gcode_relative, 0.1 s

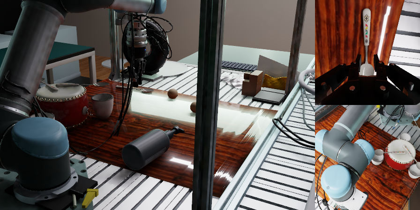R 723 201 31, 0 0 -100, 99 12 0, 31. Camera -516 -587 507, 81 45 -37, 49 -87 0

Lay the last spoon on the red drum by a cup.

G91 G1 X0.0 Y0.0 Z-1.2 A0.0 B0.0 C0.0 S30.0
